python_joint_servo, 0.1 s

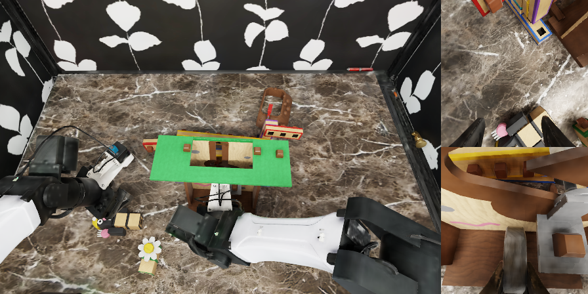R joints 67 111 63 -23 42 63, 253 8 41, 70 -4 -71, -5 -100 0, 22. L joints -1 69 40 -36 17 33, 264 248 95, 39 -30 -87, -61 -79 0, 62. Camera 1 5 712, 53 1 -85, 0 -100 -1
right.servo_j([1.176, 1.940, 1.093, -0.394, 0.734, 1.094])
right.gripper.move(0.022)
left.servo_j([-0.018, 1.196, 0.698, -0.637, 0.295, 0.576])
left.gripper.move(0.062)

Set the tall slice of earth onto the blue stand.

right.servo_j([1.120, 1.954, 1.114, -0.357, 0.700, 1.022])
right.gripper.move(0.000)
left.gripper.move(0.064)
